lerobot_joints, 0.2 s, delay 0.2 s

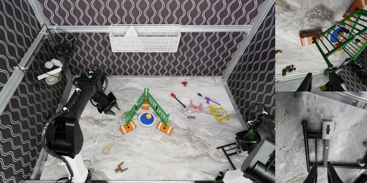R joints -39 83 51 -55 0 34, 182 -456 64, 4 -4 -100, -96 -27 -3, 18. L joints -7 103 93 -77 31 -40, 329 173 177, -2 -50 -86, 52 -74 42, 32. Camera -125 56 891, 63 1 -78, 0 -100 -1
{"right_j1.pos": -39.5, "right_j2.pos": 82.8, "right_j3.pos": 50.7, "right_j4.pos": -55.2, "right_j5.pos": -0.5, "right_j6.pos": 34.2, "right_grip.pos": 19, "left_j1.pos": -7.4, "left_j2.pos": 103.4, "left_j3.pos": 93.4, "left_j4.pos": -77.1, "left_j5.pos": 30.7, "left_j6.pos": -39.9, "left_grip.pos": 34}

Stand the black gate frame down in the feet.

{"right_j1.pos": -39.6, "right_j2.pos": 83.4, "right_j3.pos": 50.3, "right_j4.pos": -56.9, "right_j5.pos": -0.3, "right_j6.pos": 34.9, "right_grip.pos": 19, "left_j1.pos": -7.4, "left_j2.pos": 103.4, "left_j3.pos": 93.4, "left_j4.pos": -77.1, "left_j5.pos": 30.7, "left_j6.pos": -39.9, "left_grip.pos": 34}
